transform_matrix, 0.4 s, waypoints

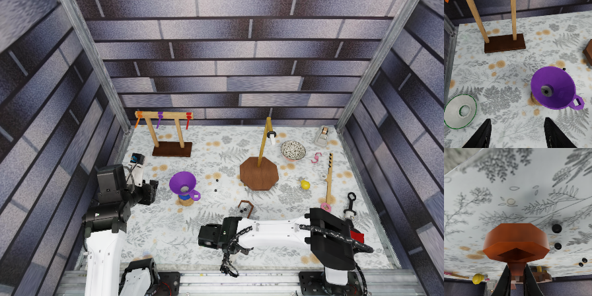R 143 -4 59, 39 -19 -90, 45 89 1, 14. L 255 303 248, 75 -12 -65, -18 -98 -2, 56. Camera -120 59 893, 63 0 -78, 0 -100 0
right matrix: -0.800 0.453 0.393 0.143 0.412 0.891 -0.189 -0.004 -0.436 0.011 -0.900 0.059; gripper: 0.014
left matrix: 0.636 -0.175 0.751 0.255 -0.126 -0.984 -0.123 0.303 0.761 -0.017 -0.649 0.248; gripper: 0.056

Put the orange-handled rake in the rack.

right matrix: -0.877 0.434 0.204 0.161 0.478 0.828 0.293 0.041 -0.042 0.355 -0.934 0.168; gripper: 0.000
left matrix: 0.159 -0.547 0.822 0.244 -0.374 -0.804 -0.462 0.244 0.914 -0.234 -0.333 0.254; gripper: 0.047
